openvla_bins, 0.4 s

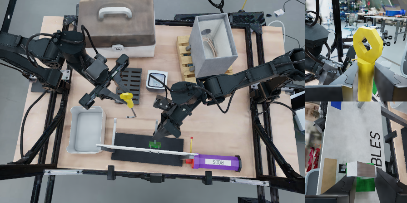R 12 110 692, -66 71 24, 5 -28 96, 20. L -71 -8 583, 78 62 -9, -62 75 -22, 18. Camera 942, 0 -27 -96

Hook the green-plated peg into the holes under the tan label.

128 128 127 128 128 128 39 128 128 128 128 128 128 0
